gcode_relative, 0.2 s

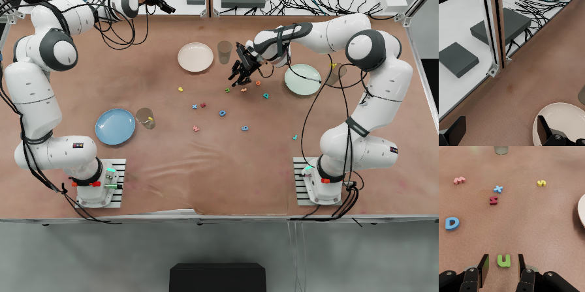R 473 -116 69, -26 66 -71, 93 37 0, 41. L 796 195 248, 41 -53 -74, -79 -61 0, 89. Camera -276 -23 1193, 33 -2 -94, -2 -100 1

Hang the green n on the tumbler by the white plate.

T1 G91 G1 X0.0 Y0.0 Z0.0 A0.0 B0.0 C0.0 S39.9
T2 G91 G1 X3.1 Y5.3 Z2.5 A-0.1 B-0.1 C0.5 S88.8
